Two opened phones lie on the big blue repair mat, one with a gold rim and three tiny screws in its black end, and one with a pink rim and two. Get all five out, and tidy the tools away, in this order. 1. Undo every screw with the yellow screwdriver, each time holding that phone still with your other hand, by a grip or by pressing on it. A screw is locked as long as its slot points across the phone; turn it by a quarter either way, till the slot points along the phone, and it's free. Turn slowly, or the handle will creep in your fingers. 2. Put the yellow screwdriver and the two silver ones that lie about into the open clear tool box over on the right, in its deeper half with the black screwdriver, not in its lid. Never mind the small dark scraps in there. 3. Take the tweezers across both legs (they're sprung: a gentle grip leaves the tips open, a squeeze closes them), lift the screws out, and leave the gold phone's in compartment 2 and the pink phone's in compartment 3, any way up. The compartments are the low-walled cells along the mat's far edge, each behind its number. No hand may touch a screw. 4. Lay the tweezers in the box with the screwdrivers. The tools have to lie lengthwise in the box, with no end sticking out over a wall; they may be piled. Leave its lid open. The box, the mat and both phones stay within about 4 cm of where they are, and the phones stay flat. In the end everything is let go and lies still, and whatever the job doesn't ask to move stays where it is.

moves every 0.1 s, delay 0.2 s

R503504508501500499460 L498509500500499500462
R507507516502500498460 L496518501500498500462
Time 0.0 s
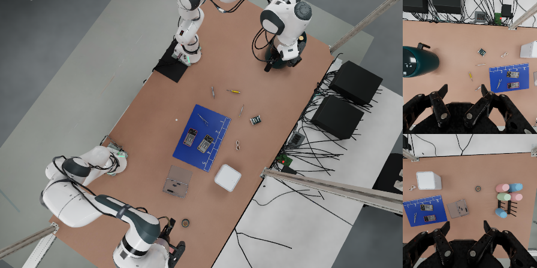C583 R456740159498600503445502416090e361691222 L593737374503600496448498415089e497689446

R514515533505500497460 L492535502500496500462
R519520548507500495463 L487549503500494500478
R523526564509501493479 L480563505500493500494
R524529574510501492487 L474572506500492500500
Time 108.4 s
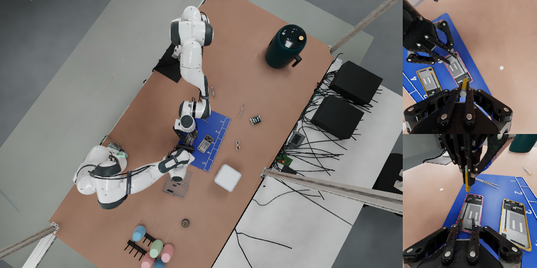C583 R474852277514571570598499481030e395712216 L479836298499600502437498577015e488710401

R499504500 L501500503502471500490e501500500
R499504500 L501500503502474500490e501500500
R499504500 L501500503502477500490e501500500
R499504500 L501500503502481500490e501500500
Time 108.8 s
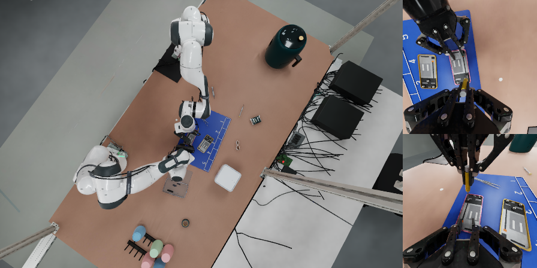C583 R474852277514571570598499481030e395712216 L479836298498600502415498553015e488710401

R499504500 L501500503502485500490e501500500
R499504500 L501500503501490500490e501500500
R499504500 L501500503501495500490e501500500
R499504500 L501500503
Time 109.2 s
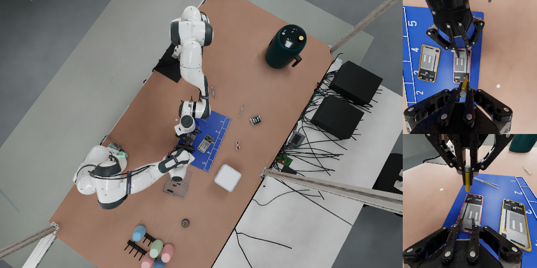C583 R474852277514571570598499481030e395712216 L479836299498600502407498536015e488710401

R499504500 L501500503
R499504500 L501500503
R499504500 L501500503
R499504500 L501500503
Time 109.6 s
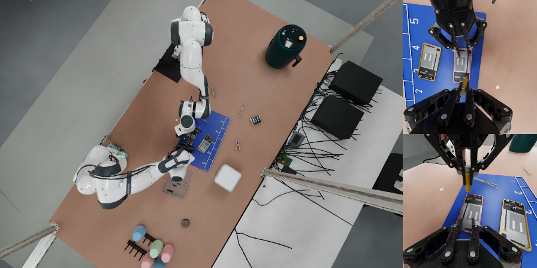C583 R474852277514571570598499481030e395712216 L479836299498600502406498533015e488710401

R499504500 L501500503
R499504500 L501500503
R499504500 L501500503
R499504500 L501500503
R499504500 L501500503
R499504500 L501500503
R499504500 L501500503
R499504500 L501500503
R499504500 L501500502
R499504500
R499504500
R499504500 L500498501
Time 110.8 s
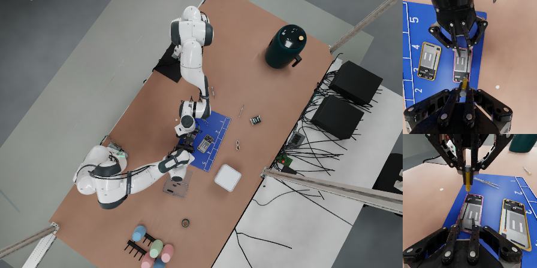C583 R474852277514571570598499481030e395712216 L479836299498600503405497532014e488710401

R499504500 L500496501
R499504500 L500493501
R499504500 L500490500
R499504500 L500487499
R499504500 L499484498
R499504500 L499481497
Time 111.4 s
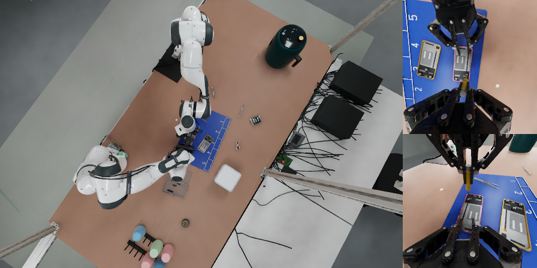C583 R474852277514571570598499481030e395712216 L479836300498600504405497532014e488709402

R499504500 L498480496
R499504500 L498480496
R499504500 L498481495
R499504500 L498482495
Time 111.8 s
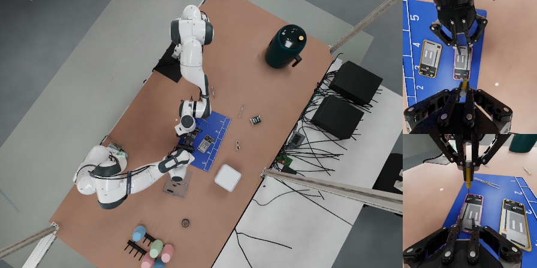C583 R474852277514571570598499481030e395712216 L480834300498600505405497532014e488709403

R499504500 L498483495
R499504500 L499485495499494501490
R499504500 L500487495499488501490
R499504500 L503488495498476500490
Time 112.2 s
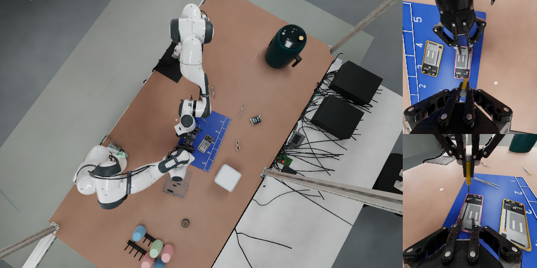C583 R474852277514571570598499481030e395712216 L480831301499600505405497532014e488708404

R499504500 L506489494498467499490
R499504500 L509489495498457498490
R499504500 L510488495498450497490
R499504500 L509488494497446497490
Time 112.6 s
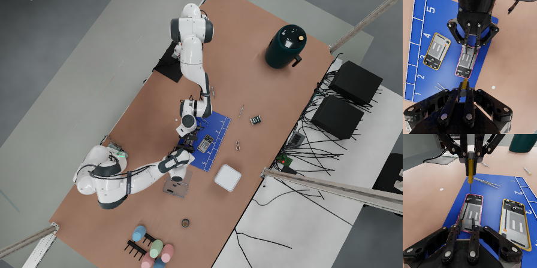C583 R474852277514571570598499481030e395712216 L482831301498600505400497507014e488707404

R499504500 L508488494497445497490
R499504500 L508490494497444498490
R499504500 L508493495496444498490
R499504500 L505496495496449498490
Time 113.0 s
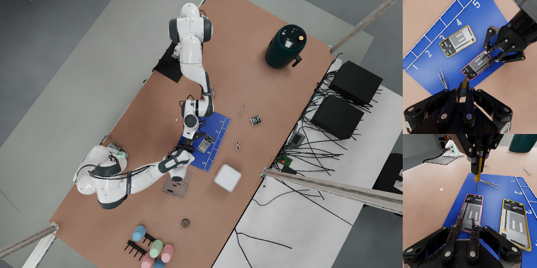C583 R474852277514571570598499481030e395712216 L486830301499600504412501452014e486707404

R499504500 L502499494496454498490
R499504500 L499501494496466499490
R499504500 L497504493495475499490
R499504500 L497504492495485499490
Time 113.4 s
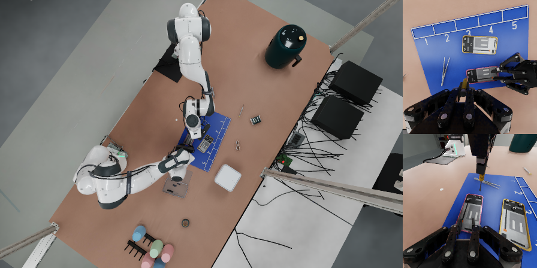C583 R474852277514571570598499481030e395712216 L488831301499600504449504414014e484707404

R499504500 L498505491495492499490
R499504500 L498504490496497500490
R499504500 L498504489496499500490
R499504500 L498503489496499500490
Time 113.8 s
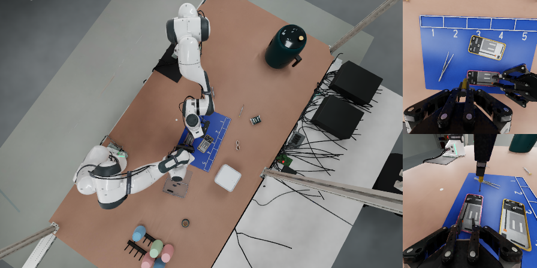C583 R474852277514571570598499481030e395712216 L488833302500600504463504407014e484707404

R499504500 L498502488495499499490
R499504500 L498501488495500499490
R499504500 L498501488496500499490
R499504500 L498500489496500499490
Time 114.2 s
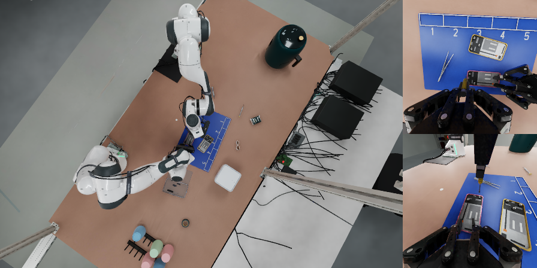C583 R474852277514571570598499481030e395712216 L488834302499600504464503407014e484707404

R499504500 L498500489496500499490
R499504500 L498500489496500499490
R499504500 L498500489496500499490
R499504500 L499500488496500499490
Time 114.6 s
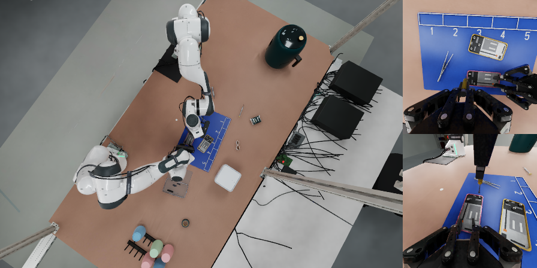C583 R474852277514571570598499481030e395712216 L488834302499600504464504407014e483708403

R499504500 L498500491496500500490
R499504500 L498500494
R499504500 L499499495
R499504500 L500499497
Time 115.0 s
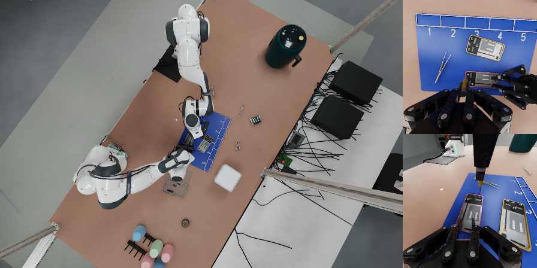C583 R474852277514571570598499481030e395712216 L487835300500600502464501407015e483708403

R499504500 L500499497
R499504500 L500499497
R499504500 L500499497
R499504500 L500499497
R499504500 L500499498
R499504499
R499504500
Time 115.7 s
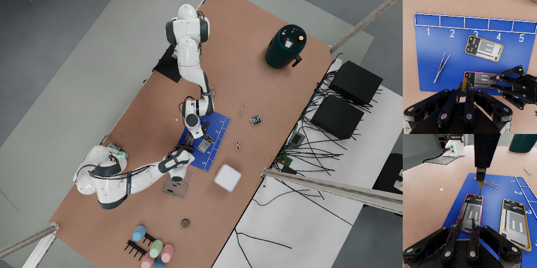C583 R474852277514571570598499481030e395712216 L488835300500600500465500406015e483708403

R499504500
R499504500
R499504499
R499504500
R499504500 L500500500
